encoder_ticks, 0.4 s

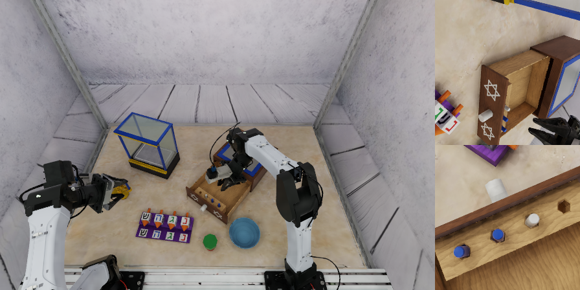R joints 25 115 98 -75 -34 -94, 300 -61 124, -27 49 -83, 88 48 0, 24. L joints 21 55 57 -64 43 -50, 232 268 226, 57 -51 -65, 60 -29 75, 50. Camera -141 -46 879, 65 0 -76, 0 -100 0
2335,3359,3160,1194,1663,976,24,2289,2668,2698,1322,2533,1483,50

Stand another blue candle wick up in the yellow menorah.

2337,3343,3161,1166,1655,964,24,2268,2411,2362,1886,2873,1128,49
